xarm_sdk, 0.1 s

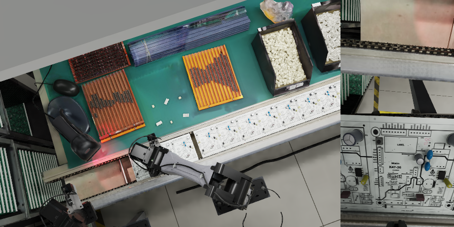R 202 13 39, -5 1 -100, 3 -100 -1, 5. L 142 320 104, 16 2 -99, 10 -100 0, 30. Camera 149 -5 1337, 18 -6 -98, -33 -94 0
right.set_servo_cartesian([201.8, 13.2, 39.1, -179.2, 2.6, 1.8])
right.set_gripper_position(50)
left.set_servo_cartesian([141.5, 319.7, 103.8, -179.9, -9.5, 5.4])
left.set_gripper_position(276)

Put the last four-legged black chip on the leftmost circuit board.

right.set_servo_cartesian([206.0, 28.5, 36.0, -179.7, 0.1, 0.3])
right.set_gripper_position(0)
left.set_servo_cartesian([141.7, 319.5, 103.9, -180.0, -9.5, 5.4])
left.set_gripper_position(278)
